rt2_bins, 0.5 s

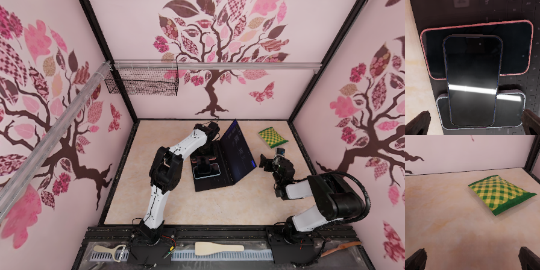R 370 -301 92, 95 -7 -30, -8 -100 -3, 93. L 371 76 91, 12 2 -99, 10 -100 0, 93. Camera -124 90 870, 64 -1 -77, -1 -100 0

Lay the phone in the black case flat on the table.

0 128 128 128 128 128 128 0 128 130 104 128 127 125 0
